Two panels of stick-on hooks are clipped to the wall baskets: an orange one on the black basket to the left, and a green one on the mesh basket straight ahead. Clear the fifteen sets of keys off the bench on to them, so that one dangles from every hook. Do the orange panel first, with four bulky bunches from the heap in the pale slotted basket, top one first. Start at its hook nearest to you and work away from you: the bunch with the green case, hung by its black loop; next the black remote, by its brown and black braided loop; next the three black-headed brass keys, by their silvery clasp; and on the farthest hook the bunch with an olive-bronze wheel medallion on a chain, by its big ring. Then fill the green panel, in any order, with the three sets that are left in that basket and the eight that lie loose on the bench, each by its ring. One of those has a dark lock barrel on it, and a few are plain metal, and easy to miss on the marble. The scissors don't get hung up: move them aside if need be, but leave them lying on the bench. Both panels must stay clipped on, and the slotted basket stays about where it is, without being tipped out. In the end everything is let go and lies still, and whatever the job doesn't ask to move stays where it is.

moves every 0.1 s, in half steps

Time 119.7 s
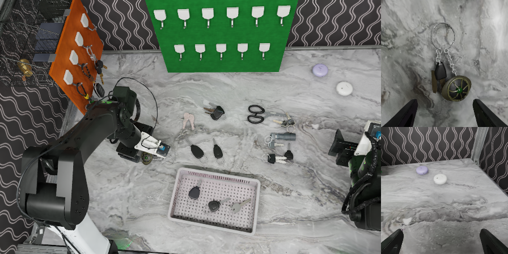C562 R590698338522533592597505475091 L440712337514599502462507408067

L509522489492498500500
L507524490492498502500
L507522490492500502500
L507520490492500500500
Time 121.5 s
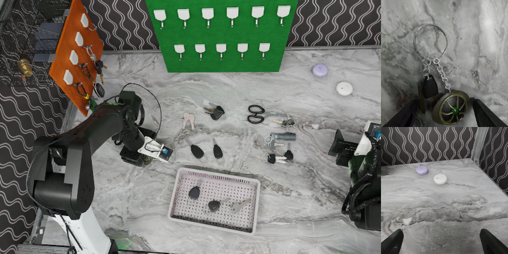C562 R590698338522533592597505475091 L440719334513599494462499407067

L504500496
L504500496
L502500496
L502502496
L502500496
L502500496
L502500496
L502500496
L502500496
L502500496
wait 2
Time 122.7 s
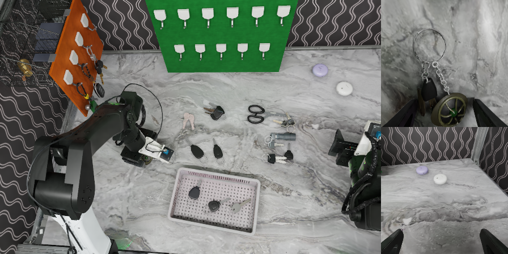C562 R590698338522533592597505475091 L441719334512599493463498407067

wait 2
L500500500500500500495
L500500502500500500495
L500500502500500500494
L500500502500500500494
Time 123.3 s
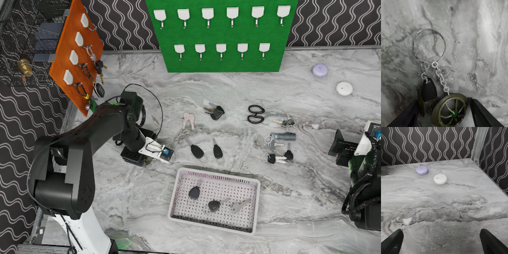C562 R590698338522533592597505475091 L441719333512599492463498407060

L500500502502500500494
L500500502502500500494
L500500502502500500495
L500500502502500500495
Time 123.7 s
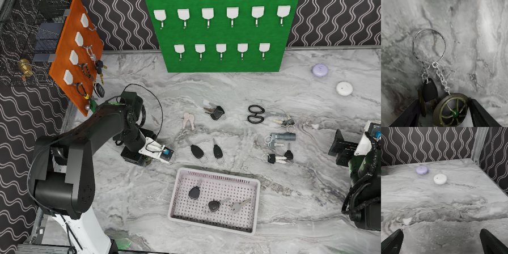C562 R590698338522533592597505475091 L441719333512599492463497407058

L500500502502500500507
hold
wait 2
L501466512514500499500
L503434524526500496500
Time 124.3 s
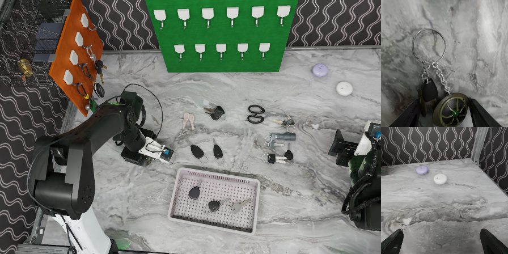C562 R590698338522533592597505475091 L441718334513599494463499407057

L504408536536492498500
L503394544540482502507
L499406552539462508500
L494420563537444514500
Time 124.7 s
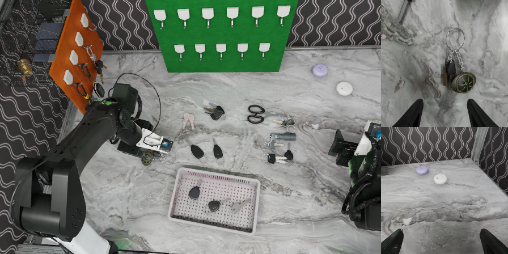C562 R590698338522533592597505475091 L442706338512599510469513406053

L500500500500500500507
L500500500500500500500
L500504492496506498500
L498500498500500500507
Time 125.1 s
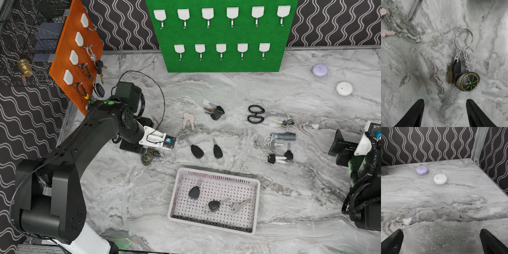C562 R590698338522533592597505475091 L443704340509599514474516405050

hold
hold
L496500500500500500507
hold
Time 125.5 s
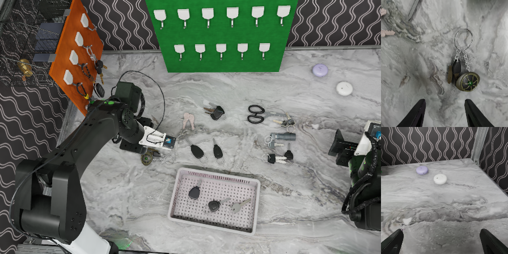C562 R590698338522533592597505475091 L443704340509599514474516405047

hold
L498500500500500500507
hold
hold
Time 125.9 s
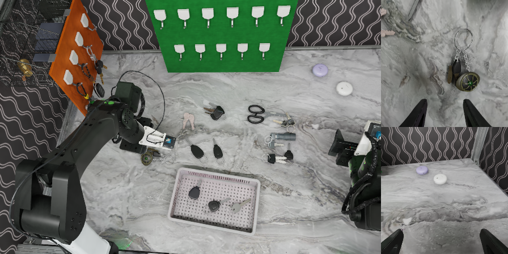C562 R590698338522533592597505475091 L443704340509599514474516405044

L498500500500500500507
hold
hold
L498500500500500500507
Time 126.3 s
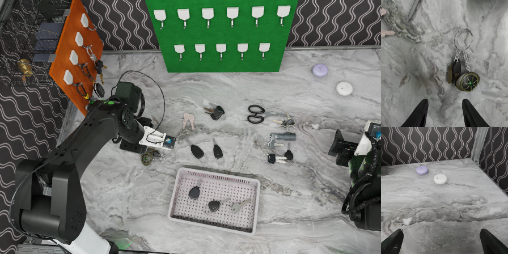C562 R590698338522533592597505475091 L443704340509599514474516405041

hold
hold
L498500500500500500507
hold
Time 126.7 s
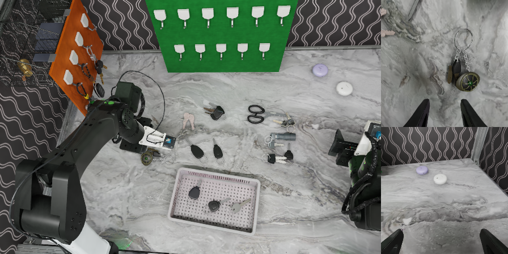C562 R590698338522533592597505475091 L443704340509599514474516405037

hold
L498500500500500500507
hold
hold
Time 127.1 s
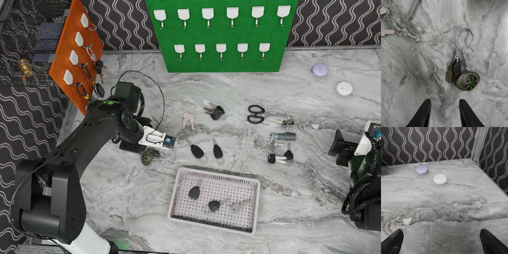C562 R590698338522533592597505475091 L442704340509599514474516405034

L500500500500500500507
hold
hold
L500500500500500500507
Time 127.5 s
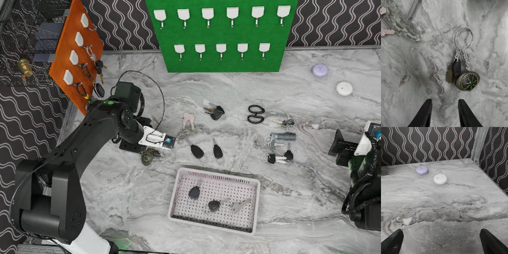C562 R590698338522533592597505475091 L442704340509599514474516405031

hold
hold
L500500500500500500507
hold
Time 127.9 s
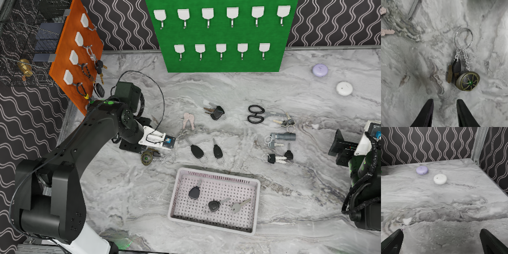C562 R590698338522533592597505475091 L442704340509599514474516405028

hold
L500500500500500500507
hold
hold
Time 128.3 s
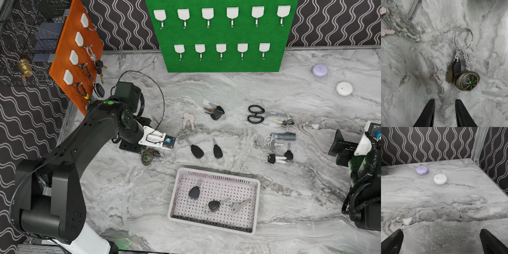C562 R590698338522533592597505475091 L442704340509599514474516405024

L500500500500500500507
hold
hold
L500500500500500500507
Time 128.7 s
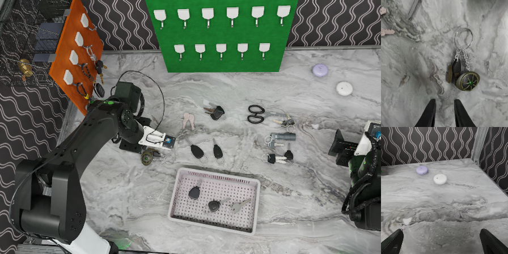C562 R590698338522533592597505475091 L442704340509599514474516405021

hold
hold
L500500500500500500507
hold
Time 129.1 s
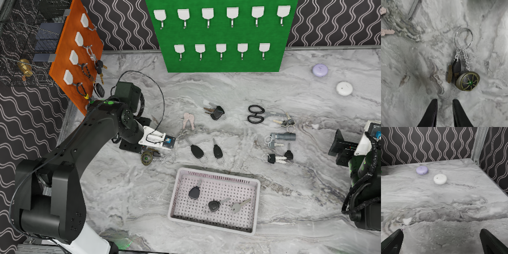C562 R590698338522533592597505475091 L442704340509599514474516405018

hold
L500500500500500500507
hold
hold
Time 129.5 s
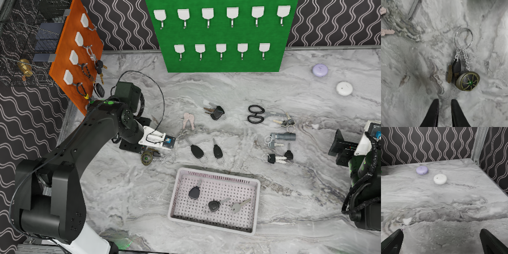C562 R590698338522533592597505475091 L442704340509599514474516405015

L500500500500500500507
hold
hold
L500500500500500500507
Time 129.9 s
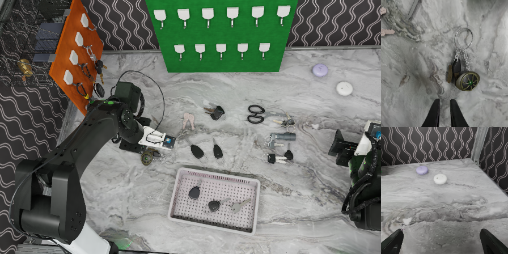C562 R590698338522533592597505475091 L442704340509599514474516405012

hold
hold
L500500500500500500507
hold
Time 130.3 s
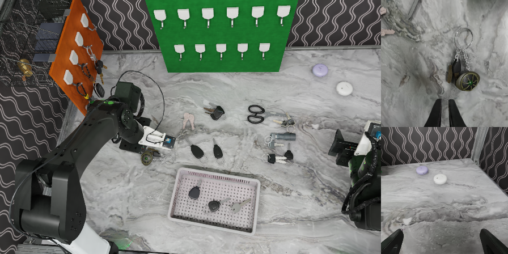C562 R590698338522533592597505475091 L442704340509599514474516405008

hold
L500500500500500500507
hold
hold
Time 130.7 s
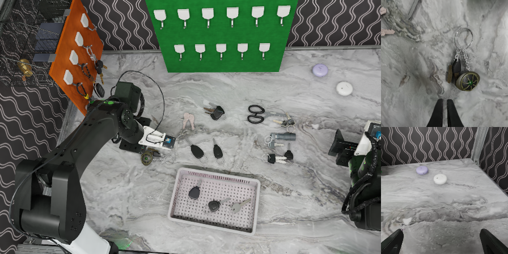C562 R590698338522533592597505475091 L442704340509599514474516405005

L500500500500500500507
hold
hold
L500500500500500500507
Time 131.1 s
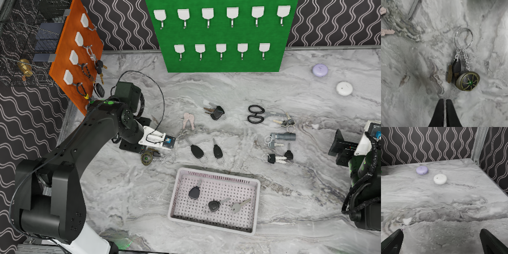C562 R590698338522533592597505475091 L442704340509599514474516405002

hold
L500510494496504498521
L497522488492508497522
L499520488492508497513
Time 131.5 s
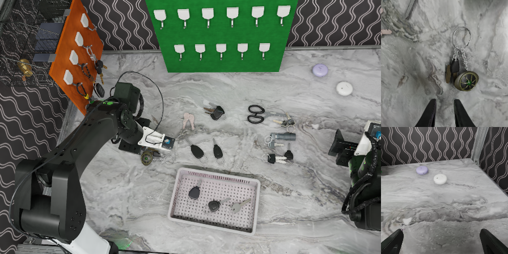C562 R590698338522533592597505475091 L442706339510599512473514405022

L501526488490508497523
L503524488490510495522
L503526488490510495512
L501520490492508497500
